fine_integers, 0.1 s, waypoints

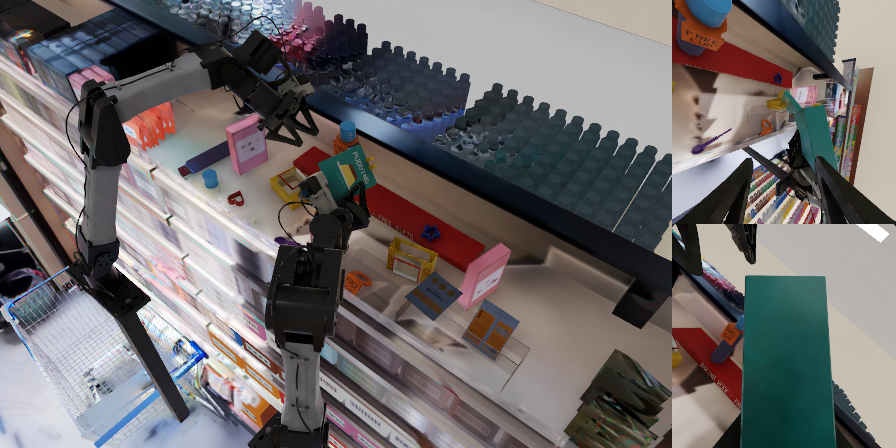R 428 -60 241, 93 36 12, 20 -73 66, 36. L 442 85 295, 30 -72 -63, 7 -65 76, 64. Camera -190 -532 1023, 50 42 -75, 64 -77 0
42756,-6031,24082,16443,10017,21356,3620,44201,8511,29459,22619,2347,3092,6409

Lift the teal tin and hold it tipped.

41561,-5567,23886,13493,13786,22186,0,41709,5494,30486,21252,3664,969,6390
